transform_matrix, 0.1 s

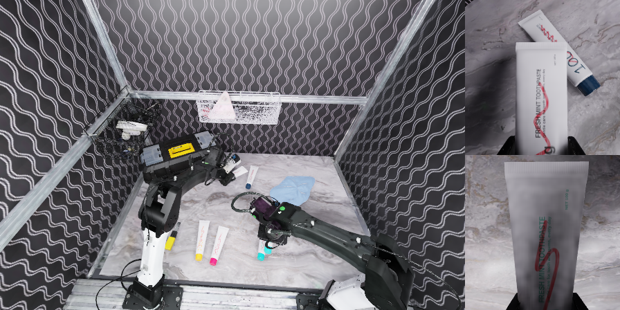R 207 -113 93, 20 -3 -98, -20 -98 -1, 37. L 494 55 93, 44 -49 -75, -75 -66 -1, 37. Camera -93 23 838, 70 3 -71, 5 -100 1
right matrix: 0.959 -0.202 0.199 0.207 -0.200 -0.979 -0.033 -0.113 0.201 -0.008 -0.980 0.093; gripper: 0.037
left matrix: 0.488 -0.753 0.440 0.494 -0.572 -0.657 -0.491 0.055 0.659 -0.012 -0.752 0.093; gripper: 0.037

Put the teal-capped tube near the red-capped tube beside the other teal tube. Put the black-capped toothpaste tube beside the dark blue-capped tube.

right matrix: 0.946 -0.251 0.205 0.175 -0.249 -0.968 -0.036 -0.150 0.208 -0.017 -0.978 0.064; gripper: 0.030
left matrix: 0.684 -0.430 0.589 0.558 -0.330 -0.903 -0.276 0.035 0.651 -0.006 -0.759 0.088; gripper: 0.030
